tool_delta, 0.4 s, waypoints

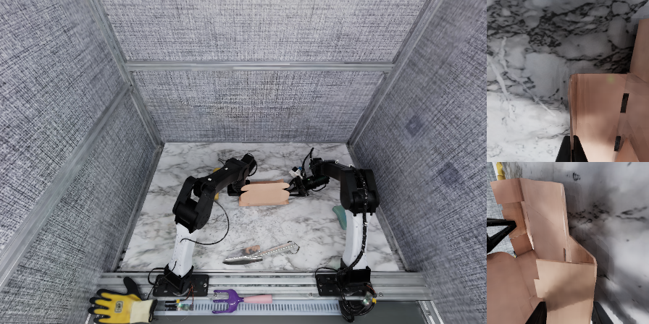R 212 849 508, -84 53 -11, 53 85 1, 36. L -23 846 495, -2 99 12, 100 1 4, 2. Camera 881, 0 77 64, 100 0 0

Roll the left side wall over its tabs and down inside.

R501498499500500499511 L500501500500500499498
